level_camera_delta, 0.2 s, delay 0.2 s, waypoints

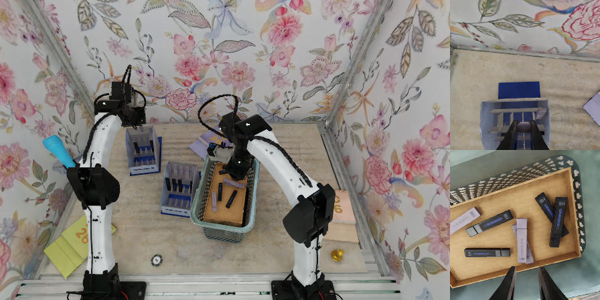R 34 672 436, -11 99 7, 45 -2 89, 24. L -365 682 717, -5 78 62, 100 -1 9, 13. Camera 884, -1 78 63, 100 1 0

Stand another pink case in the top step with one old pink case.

R501516494496501494499 L489503497498496503495
